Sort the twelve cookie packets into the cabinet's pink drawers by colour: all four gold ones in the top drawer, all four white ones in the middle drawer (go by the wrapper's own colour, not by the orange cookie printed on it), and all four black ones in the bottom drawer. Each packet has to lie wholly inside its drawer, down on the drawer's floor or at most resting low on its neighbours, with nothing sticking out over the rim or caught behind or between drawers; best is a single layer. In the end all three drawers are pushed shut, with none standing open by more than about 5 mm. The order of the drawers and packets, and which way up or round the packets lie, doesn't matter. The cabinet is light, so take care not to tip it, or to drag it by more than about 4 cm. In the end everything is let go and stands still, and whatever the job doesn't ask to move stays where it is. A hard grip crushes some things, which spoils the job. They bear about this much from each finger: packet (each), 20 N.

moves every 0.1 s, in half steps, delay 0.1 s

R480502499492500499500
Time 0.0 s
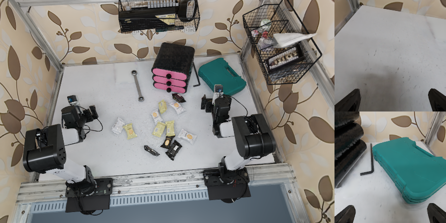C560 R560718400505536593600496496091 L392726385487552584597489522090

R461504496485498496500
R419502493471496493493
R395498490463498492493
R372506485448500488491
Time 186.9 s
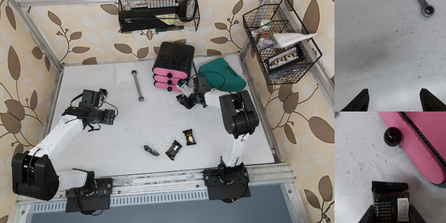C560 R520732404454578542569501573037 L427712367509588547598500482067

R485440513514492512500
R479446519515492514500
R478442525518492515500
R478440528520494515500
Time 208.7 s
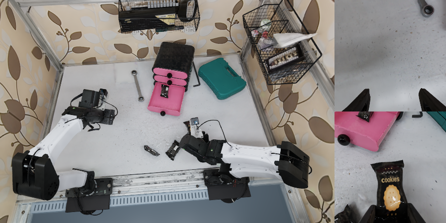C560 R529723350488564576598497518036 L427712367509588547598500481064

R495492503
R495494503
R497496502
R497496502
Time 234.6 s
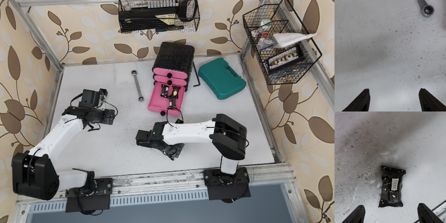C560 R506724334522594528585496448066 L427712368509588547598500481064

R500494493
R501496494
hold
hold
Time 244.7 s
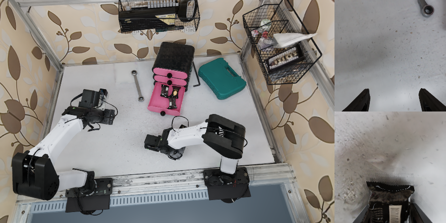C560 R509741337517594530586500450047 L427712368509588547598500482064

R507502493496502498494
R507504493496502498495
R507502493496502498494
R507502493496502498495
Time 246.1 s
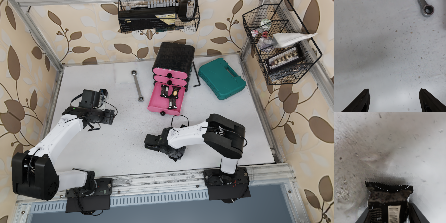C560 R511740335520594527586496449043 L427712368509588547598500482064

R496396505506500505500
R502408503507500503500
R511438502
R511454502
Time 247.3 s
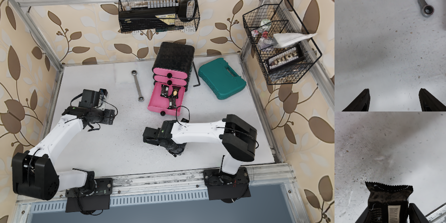C560 R510724335518595527586498449043 L427712368509588547598500482064

hold
hold
hold
hold
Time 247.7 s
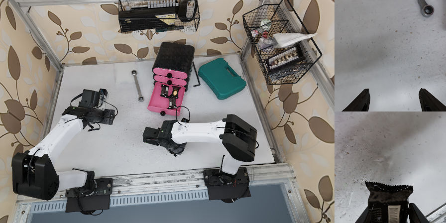C560 R510724336518594528586499449043 L427712368509588547598500482064

hold
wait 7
R493496517501496502500
R487494534501494502500
R476488566501486502500
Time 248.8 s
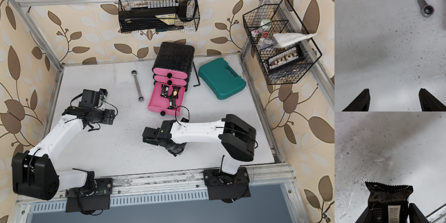C560 R510724337518594528586498449043 L427712368509588547598500482064

R468484593500480500500
R457480620502472499500
R451478635500466497500
R447476644500462497500
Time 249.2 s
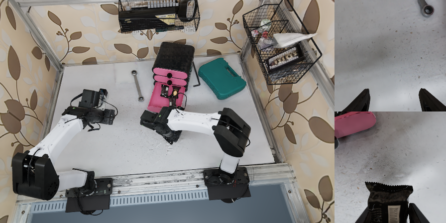C560 R505721352516594529588500452043 L427712368509588547598500482064

R449476646500460497500
R449478643500458497500
R448478639498458497500
R453488621497458495500
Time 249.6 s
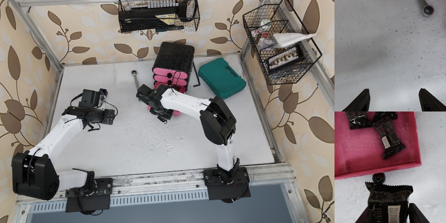C560 R496717378512594533593501464043 L427712368509588547598500482064

R460496604494460495500
R474514564491466494500
R482526537490472497500
R494548519490476497500
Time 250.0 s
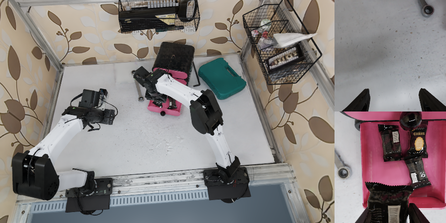C560 R490715395508593535597501476043 L427712368509588547598500482064

R494562516493482500500
R498576528494486502500
R500586539497490502500
R499578540498492504500
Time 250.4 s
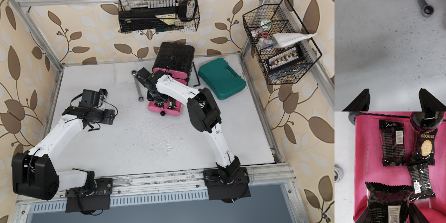C560 R491724399509594532599496484043 L427712368509588547598500482064

R495566535499494506500
R489550522500494507500
R486544512500494507500
R488532504500494507500
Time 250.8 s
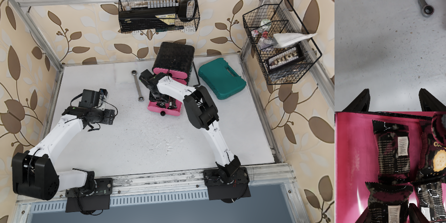C560 R492733404509594532599496485043 L427712368509588547598500482064

R488524501499494506500
R491518501499494506500
R491516501499496506500
R492516499496496505514
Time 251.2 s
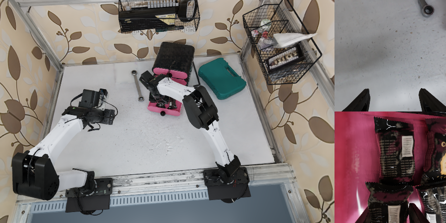C560 R492734404508594533599496486043 L427712368509588547598500482064

R493514497496496505511
R492512499496496505506
R494514499496496505500
R494512499
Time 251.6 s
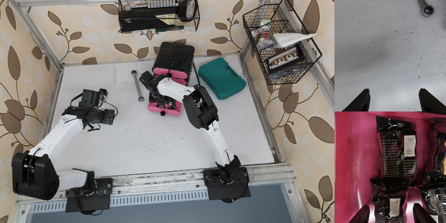C560 R491735404507594533599498486054 L427712368509588547598500482064

R499512498
R499508498
hold
hold
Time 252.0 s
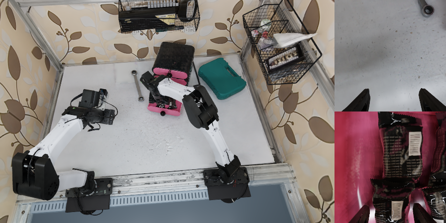C560 R491736404505595532599499487054 L427712368509588547598500482064

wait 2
R500478497
R499456496
R495428472502500499500
R488400452
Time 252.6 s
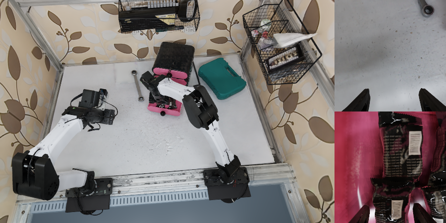C560 R491736404506595531599498488054 L427712368509588547598500482064

R506376432522504497500
R517352417544506496500
R540372414560510495500
R548400429570514495500
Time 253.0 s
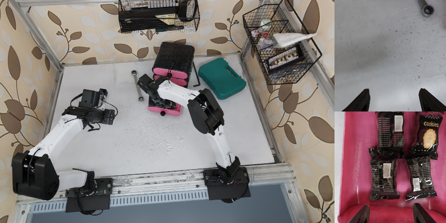C560 R492727394509594534599495489054 L427712368509588547598500482064

R548462454578516496495
R543506467584518495495
R529530482585518499492
R513528498586516503492
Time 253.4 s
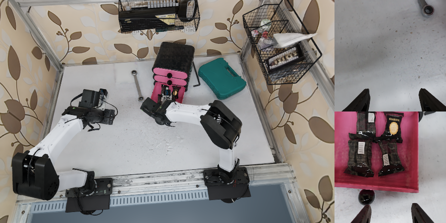C560 R503726377518577561598488486049 L427712368509588547598500482064

R498504514575516513492
R491496519564514514492
R487478519546512514492
R486468515534508513492
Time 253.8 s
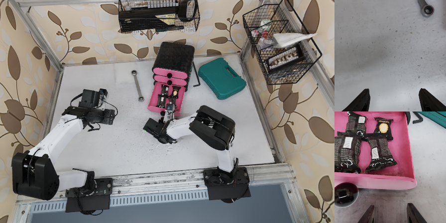C560 R506734376522557579598490480037 L427712368509588547598500482064

R488464511524506513492
R492470506517504507492
R497476502513504505492
R497478500511504505492
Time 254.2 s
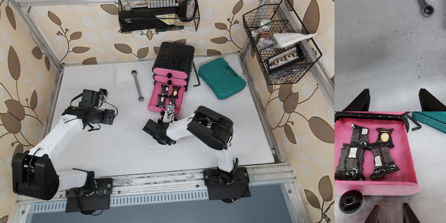C560 R505733377521551583597495478025 L427712368509588547598500482064

R497482500508502504492
R498484501507502503492
R498488501504502502494
R498490501
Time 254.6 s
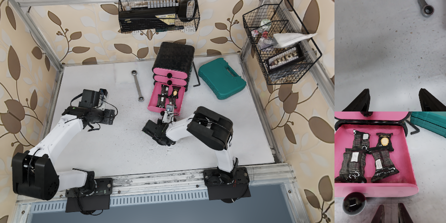C560 R505731377522548585597497477014 L427712368509588547598500482064

R498492501
R498494501
R498496501
hold
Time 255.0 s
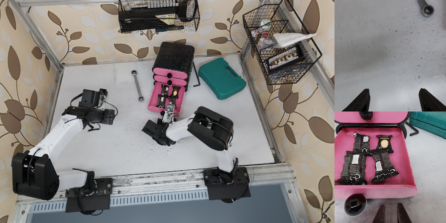C560 R505730377522548585597498476013 L427712368509588547598500482064

hold
hold
hold
hold
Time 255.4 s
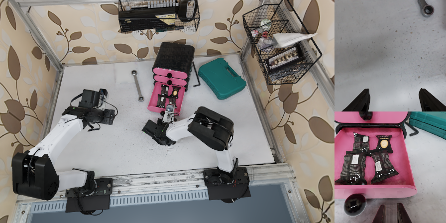C560 R505730377522548585597498476013 L427712368509588547598500482064

R501510516
R506520533
R508522543
R513526550
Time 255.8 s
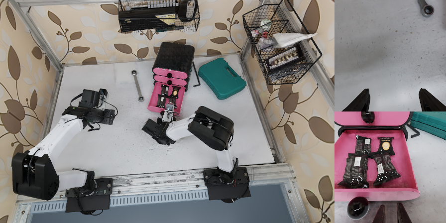C560 R504730378521547586597499476013 L427712368509588547598500482064

R514528554499496496500
R514526558504494495500
R517522569510494493500
R518518578514494492500
